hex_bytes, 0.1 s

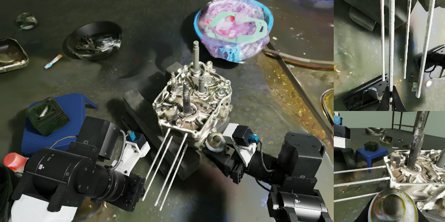R 69 489 251, -81 17 56, 56 -7 83, 47. L -104 517 149, 36 92 12, 87 -29 -41, 5. Camera 738, -6 81 59, 100 8 0

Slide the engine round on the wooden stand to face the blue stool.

7FF7FB8097F57FF7FFFC08007F07FC81180380BFFF
